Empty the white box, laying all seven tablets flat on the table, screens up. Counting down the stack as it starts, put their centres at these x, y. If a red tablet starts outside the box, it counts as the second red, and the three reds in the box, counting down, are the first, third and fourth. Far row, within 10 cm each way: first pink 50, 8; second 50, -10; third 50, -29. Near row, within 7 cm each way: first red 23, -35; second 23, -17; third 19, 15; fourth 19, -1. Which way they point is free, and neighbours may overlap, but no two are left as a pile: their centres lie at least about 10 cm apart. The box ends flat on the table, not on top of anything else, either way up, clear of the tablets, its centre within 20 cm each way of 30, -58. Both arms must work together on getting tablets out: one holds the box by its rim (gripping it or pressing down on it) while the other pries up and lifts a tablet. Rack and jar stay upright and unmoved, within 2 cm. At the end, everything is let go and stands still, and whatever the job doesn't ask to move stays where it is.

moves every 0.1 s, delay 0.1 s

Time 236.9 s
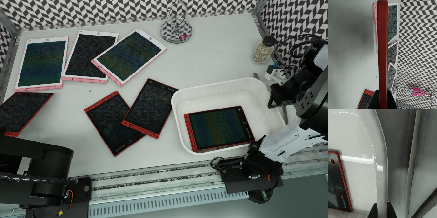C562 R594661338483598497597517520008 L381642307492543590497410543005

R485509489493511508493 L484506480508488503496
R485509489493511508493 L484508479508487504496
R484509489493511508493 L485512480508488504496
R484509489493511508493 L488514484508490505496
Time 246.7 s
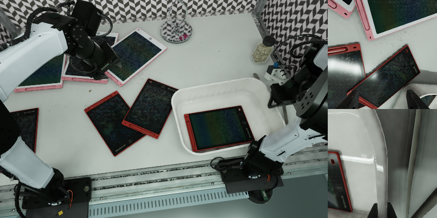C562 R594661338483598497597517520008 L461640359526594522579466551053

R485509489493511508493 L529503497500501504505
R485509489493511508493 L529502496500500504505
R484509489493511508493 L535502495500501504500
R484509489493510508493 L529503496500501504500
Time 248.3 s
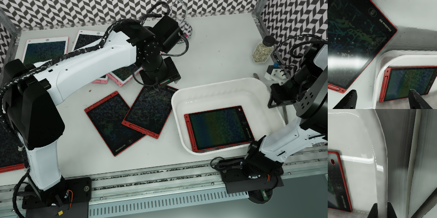C562 R594661338483598497597517520008 L505641344526596513590471531057

R485510488493511508493 L523507483501500504500
R484510489493511508493 L523507482501500505500
R484509489493510508493 L529507479502501505500
R484509489493510508493 L523508484502500504500
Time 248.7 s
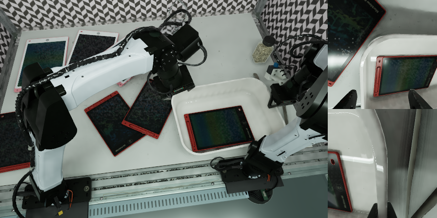C562 R594661338483598497597517520008 L513641338525596512592473527057

R485509489493511508493 L520510481501500505500
R485509489493511508493 L515510483501499505500
R485509489493511508493 L517508485502499504500
R485509489493511508493 L515509485502499504500
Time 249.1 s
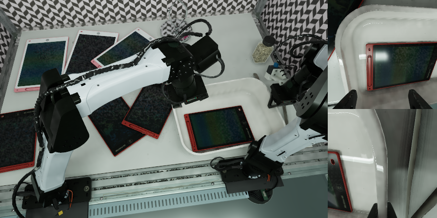C562 R594661338483598497597517520008 L521643331524597510594474523057

R484509489493511508493 L514508487502499504500
R484509489493511508493 L509508493502498503500
R484509489493511508493 L506508496502497503500
R485509489493511508493 L504508497503497503500
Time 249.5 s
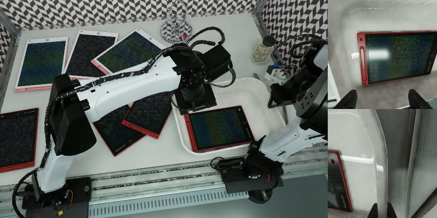C562 R594661338483598497597517520008 L526643326524597508595475520057

R485509489493511508493 L505509496503497503500
R485509489493511508493 L506509495503498503500
R485509489493511508493 L506509496502498503500
R484509489493511508493 L506509497503498503500
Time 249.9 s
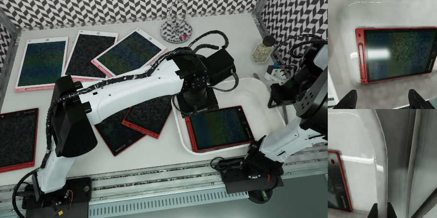C562 R594661338483598497597517520008 L528644323523597508595476520057

R484509489493511508493 L505508499503498503500
R484509489493511508493 L503507500503497503500
R485509489493511508493 L502506501503497503500
R485510489493511508493 L500506503503497502500
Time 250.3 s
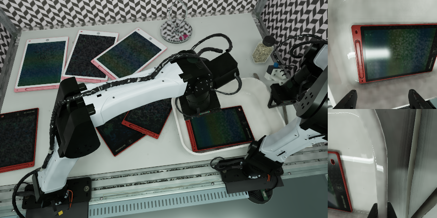C562 R594661338483598497597517520008 L529645322523597508595476519057

R485509489493511508493 L500506503502497502500
R484509489493511508493 L500506502502497502500
R484509489493511508493 L500506503502497502500
R485509489493511508493 L500506502502497502500
R485509489493511508493 L500506503502497502500
R485509489493511508493 L500506503502497503500
R484509489493511508493 L500506502502497502500
R484509489493511508493 L500506502502497502500
R485509489493511508493 L500506502502497502500
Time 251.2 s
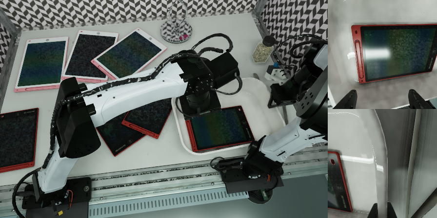C562 R594661338483598497597517520008 L529645322523597508595476519057

R485509489493511508493 L500506503502497502500
R485509489493511508493 L500506502502497502500
R484509489493511508493 L500507502503497502500
R484509489493511508493 L500507502502497502500
R485509489493511508493 L500507503502497502500
R485510489493511508493 L500507502502497502500
R485509489493511508493 L500506502503497502500
R484509489493511508493 L500507502503497502500
R484509489493511508493 L500507503502497502500
R485509489493511508493 L500507502502497502500
R485509489493511508493 L500507502502497502500
R485509489493511508493 L500507502503497502500
R484509489493511508493 L500507502503497502500
R484509489493511508493 L498521499501499506500
R485509489493511508493 L496536497499501511500
R485509489493511508493 L495549494497503515500
R485509489493511508493 L493558491496504517500
R484509489493511508493 L492555490496505517500
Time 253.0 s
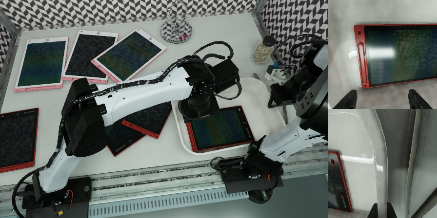C562 R594661338483598497597517520008 L528656321513599503597486519057

R484509489493511508493 L492548489496506515500
R484509489493511508493 L495535493498504511500
R485509489493511508493 L496526495500503507500
R485509489493511508493 L497518497501502504500
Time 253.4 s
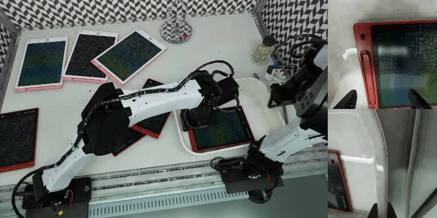C562 R594661338483598497597517520008 L527668319503600498599497515057

R485509489493511508493 L498517498502501503500
R484509489493511508493 L497521497501501503500
R484509489493511508493 L497522498501500503500
R485509489493511508493 L495523497501500504500
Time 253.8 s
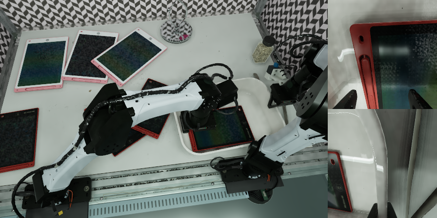C562 R594661338483598497597517520008 L527671319503600498599497514057

R485509489493511508493 L494523496500500504500
R485510489493511508493 L493521495500500502500
R484509489493511508493 L493518495500500499500
R484509489493511508493 L493518495500500497500
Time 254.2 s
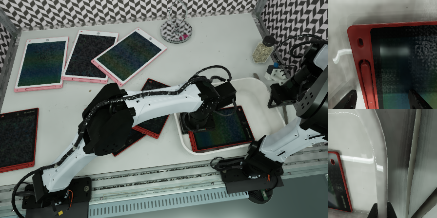C562 R594661338483598497597517520008 L527672319505600499599495514057

R485509489493511508493 L493518496500500497500
R485510488493511508493 L499516498500501498500
R485510489493511508493 L505516499500502499500
R484509489493511508493 L510515500499503499500
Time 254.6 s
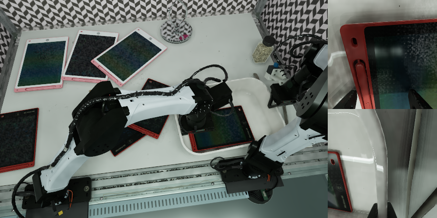C562 R594661338483598497597517520008 L528672319512599501598488514057

R484509489493510508493 L516514501499503497500
R484509489493511508493 L521513503500503496500
R485509489493511508493 L523512504501503495500
R485509489493511508493 L524512505501505495509
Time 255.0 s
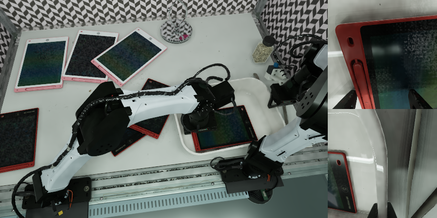C562 R594661338483598497597517520008 L532672319515599499598485511058

R485509489493511508493 L524512506501507495509
R485509489493511508493 L524512505501509495512
R484509489493511508493 L523512504501510496507
R484509489493511508493 L522513502501510496511
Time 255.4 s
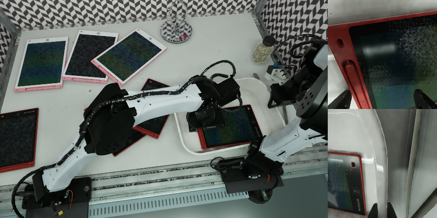C562 R594661338483598497597517520008 L540671321522597498597478503073

R484509489493511508493 L522512502501510497507
R485509489493511508493 L520513501501510497511
R485509489493511508493 L519513501501510497508
R485509489493511508493 L516513501501508497500
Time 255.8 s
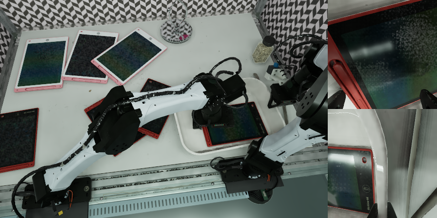C562 R594661338483598497597517520008 L544670322525597496597475495087

R485509489493511508493 L518512502502506495500
R484509489493511508493 L521511502502505493500
R484509489493511508493 L524510502503504491500
R485509489493511508493 L524510502503503491500
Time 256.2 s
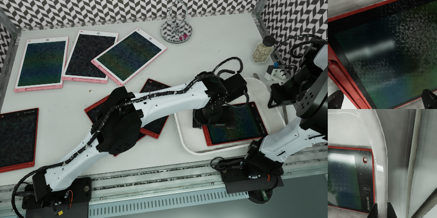C562 R594661338483598497597517520008 L544670322524597495597475491088

R485509489493511508493 L527509503503503490500
R485509489493511508493 L530508503503503489500
R484509489493511508493 L533507503504504487500
R484509489493511508493 L534507503504504486500
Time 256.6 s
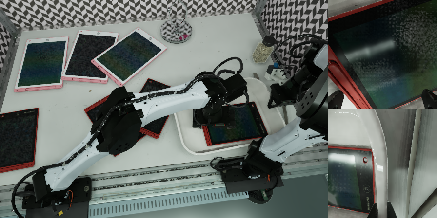C562 R594661338483598497597517520008 L544670322524597495596475491088

R484509489493511508493 L534507503504504487500
R485509489493511508493 L534507503504503487500
R485509489493511508493 L534507503503503487500
R485509489493511508493 L534507503503503487500
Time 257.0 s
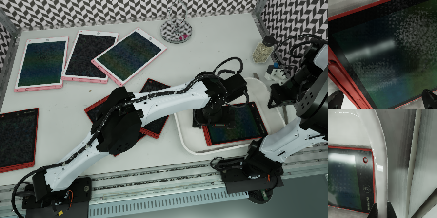C562 R594661338483598497597517520008 L544670322524597495596475490088

R485509489493511508493 L534507503503503487500
R484509489493511508493 L534507503503503487500
R484509489493511508493 L534506503503503487500
R484509489493511508493 L534506503503503487500
R485509489493511508493 L536497503506503485500
R485509489493511508493 L538488503508503484500
R485509489493511508493 L540479503510503482500
R484509489493511508493 L542470504512503481500
R484509489493511508493 L544461504514503479500
R485509489493511508493 L545452502515504478500
R485509489493511508493 L544451498518503478500
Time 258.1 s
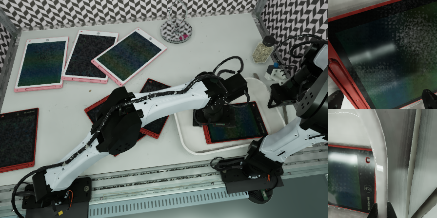C562 R594661338483598497597517520008 L545670324524597499596476489088

R485509489493511508493 L544450498521502477500
R484509489493511508493 L544452498522501476500
R484509489493511508493 L544454499522500476500
R484509489493511508493 L544457499522499477500
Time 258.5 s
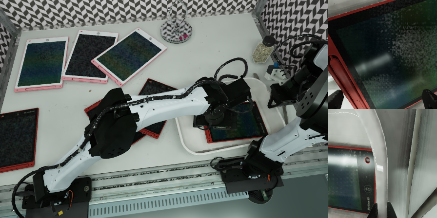C562 R594661338483598497597517520008 L545667323525596513596477483088

R485509489493511508493 L543459499522498477500
R485510489493511508493 L543459499522497477500
R485509489493511508493 L543457499521497477500
R484509489493511508493 L542456498521496477500
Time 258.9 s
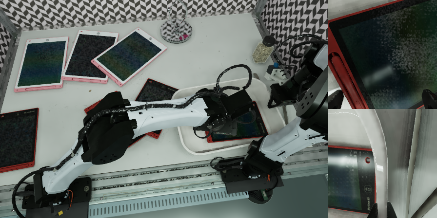C562 R594661338483598497597517520008 L545667322524593527596481480088

R484509489493511508493 L541456498520496477500
R485509489493511508493 L540456498520496476500
R485509489493511508493 L539456498520496476500
R485509489493511508493 L539452500513490472500
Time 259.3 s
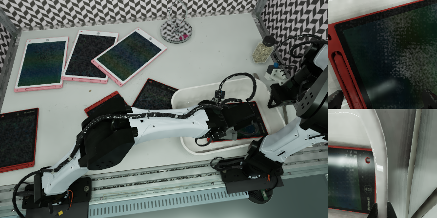C562 R594661338483598497597517520008 L545667322523587543597485479088

R484509489493511508493 L539448503507485468500
R484509489493511508493 L538445504501481464500
R484510489493511508493 L538443505498479461500
R485509489493511508493 L536443505497478460500
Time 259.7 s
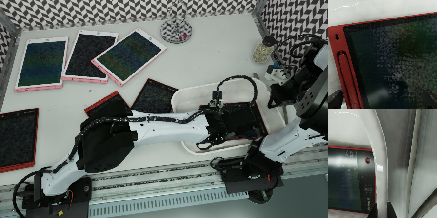C562 R594661338483598497597517520008 L545665324523584550597477493088

R485509489493511508493 L534445506496477460500
R485509489493511508493 L534448504497482462500
R484509489493511508493 L534450501500487464500
R484509489493511508493 L534451499502491465500
